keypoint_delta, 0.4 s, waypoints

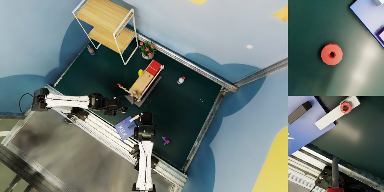R -11 848 -58, -14 99 -10, 99 13 -7, 14. L -189 928 97, 26 96 -10, -17 -5 -98, 43. Camera 1007, 1 98 21, 100 -1 0

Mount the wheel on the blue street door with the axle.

R484504491536504488506498506 L486487511503499498523492504
